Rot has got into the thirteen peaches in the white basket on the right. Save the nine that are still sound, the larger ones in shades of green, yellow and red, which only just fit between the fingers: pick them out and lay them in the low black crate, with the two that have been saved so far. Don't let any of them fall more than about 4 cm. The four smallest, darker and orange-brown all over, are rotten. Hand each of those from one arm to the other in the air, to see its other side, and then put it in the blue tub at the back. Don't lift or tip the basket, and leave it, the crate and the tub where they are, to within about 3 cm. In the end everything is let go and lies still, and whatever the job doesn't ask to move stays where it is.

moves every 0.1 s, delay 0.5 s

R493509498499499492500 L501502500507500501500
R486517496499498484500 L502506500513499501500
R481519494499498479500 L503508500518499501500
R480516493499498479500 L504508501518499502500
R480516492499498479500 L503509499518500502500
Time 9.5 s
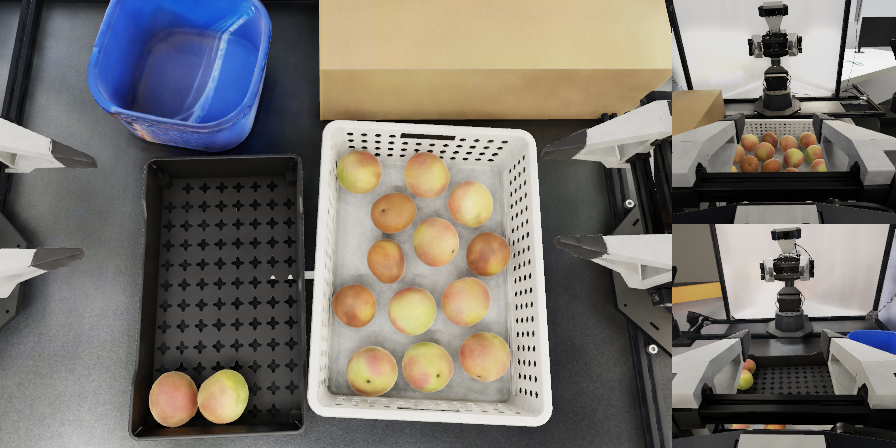C574 R540589281400490499499502600061 L460593280600494499499502400061

R480516491498498479500 L503508500519499502500
R479516491499498479500 L504509501519499502500
R479516491499498479500 L504509501518499502500
R479515491499499479500 L504509500518500502500
R480514491499499479500 L504508500518500502500
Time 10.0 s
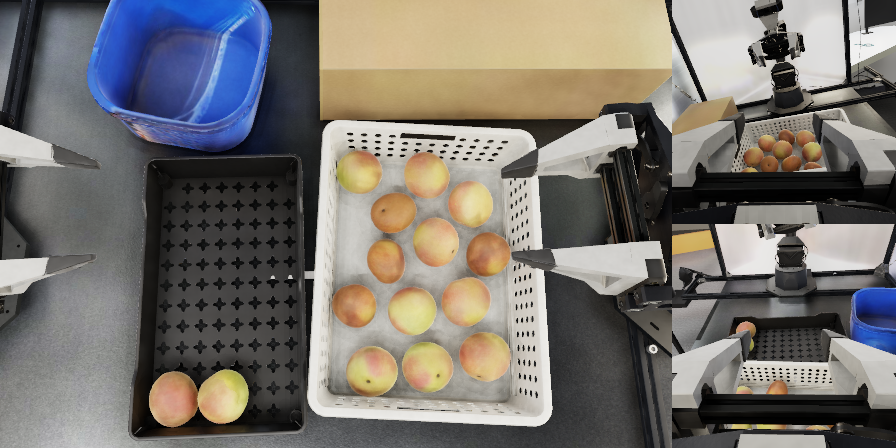C574 R533600280402521498498504600061 L460595279600496498499526404061

R480513491500499480500 L504509500518500502500
R480514491499499480500 L503509501518499502500
R479513491499499480500 L503508501518499502500
R479513490500499480500 L503508501517500502500
R479513490500499480500 L504508499517501502500
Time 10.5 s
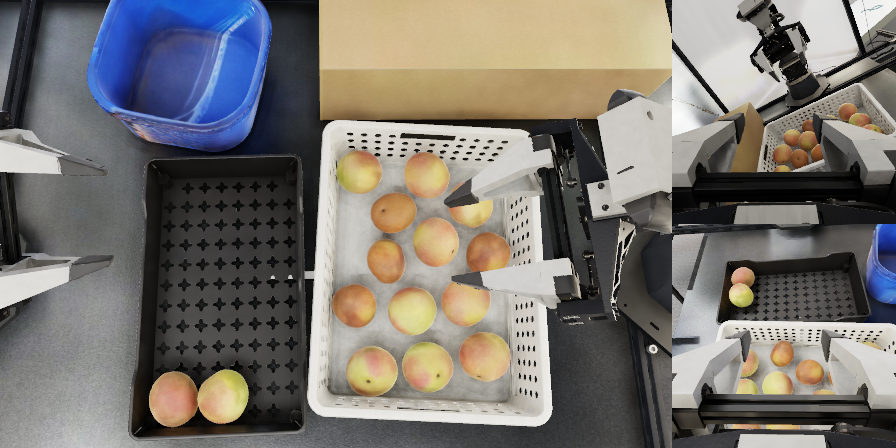C574 R524612278416555496499506600061 L462598279600499497498554416061

R480513489501500480500 L504508500518500501500
R480512490501500480500 L503508501518500501500
R480512490501500480500 L503508501516500502500
R480512491501500480500 L503508500517501502500
R481512491501501480500 L504509500517501502500
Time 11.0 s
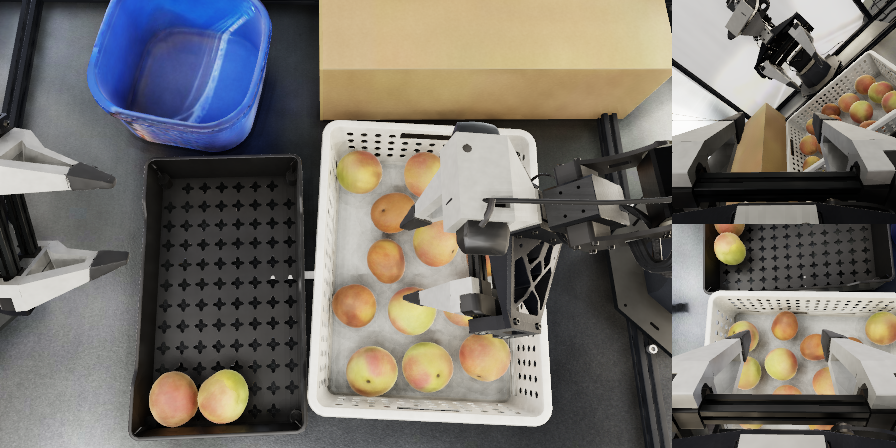C574 R516623275441580496501506600061 L463601279600502497497577436061

R482512491501501481500 L503508500518501502500
R484513491501501481500 L503508501517500501500
R487515492501500484500 L503507501516500501500
R490513493501500488500 L503508501514501501500
R492507494501500493500 L502506499510501501500
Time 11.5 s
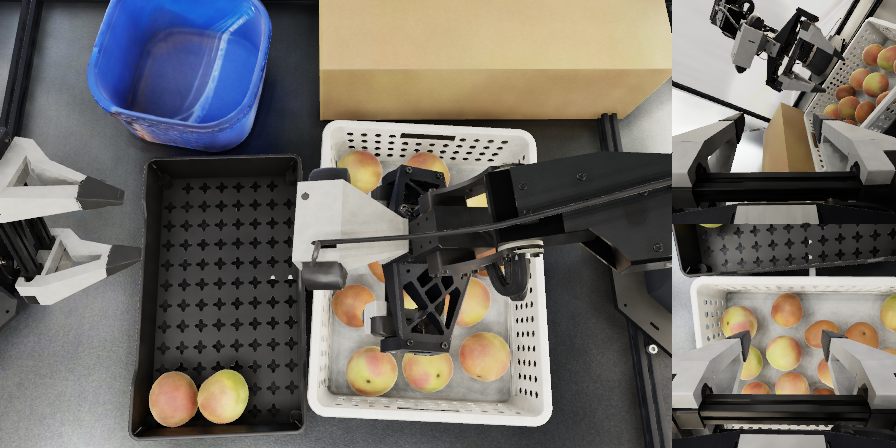C574 R508634273473596498505503600061 L464604278600505497495592462061

R494503494 L502505500508500501500
R495500494 L501504502506500501500
R496499495499500503500 L501504500505501501500
R497498495499500503500 L501502501504500500500
R499499496 L501502502503499501500
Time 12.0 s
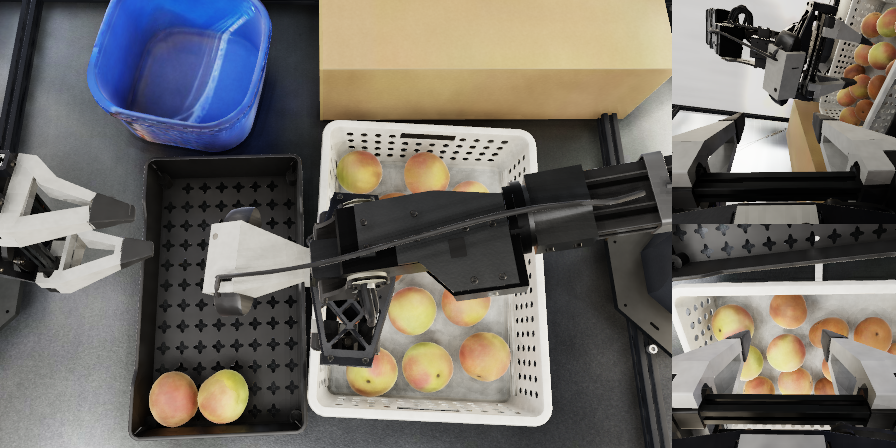C574 R504646272500600501507499600061 L465607278600507497493599487061

R499499496 L501503502502499501500
R499499496 L501502502502499500500
R500499496 L501502500502500500500
R500496496
R499493496
